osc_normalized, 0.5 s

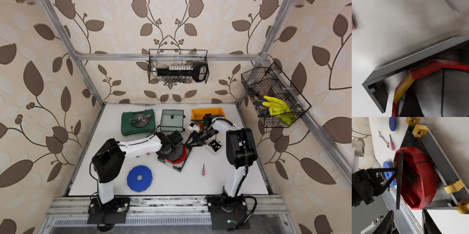R 296 -117 109, -23 78 -58, 12 -57 -81, 40. L 266 16 59, 25 1 -97, 63 -76 15, 0. Camera -121 -35 885, 63 -1 -78, -1 -100 0

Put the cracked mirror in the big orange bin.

[0.001, 0.000, -0.002, -0.002, -0.003, -0.003, 0.22, 0.000, 0.000, 0.000, 0.000, 0.000, 0.000, 1.00]
